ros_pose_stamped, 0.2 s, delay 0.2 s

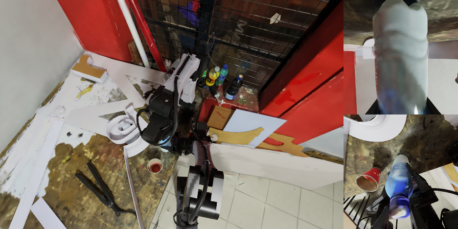R 113 -4 215, 1 3 -100, -71 -71 -3, 28. L 121 -6 107, 91 -18 -38, 20 98 2, 49. Camera 78 230 895, 1 -44 -90, -100 -3 0
right_pose: {position: {x: 0.1134, y: -0.0039, z: 0.2145}, orientation: {x: -0.924, y: 0.382, z: 0.002, w: 0.015}}
right_gripper: {position: 0.0283}
left_pose: {position: {x: 0.1215, y: -0.0059, z: 0.1071}, orientation: {x: 0.087, y: 0.826, z: -0.048, w: 0.555}}
left_gripper: {position: 0.0490}

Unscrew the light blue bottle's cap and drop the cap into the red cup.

right_pose: {position: {x: 0.1127, y: -0.0060, z: 0.2106}, orientation: {x: -1.000, y: -0.008, z: -0.007, w: 0.010}}
right_gripper: {position: 0.0184}
left_gripper: {position: 0.0402}
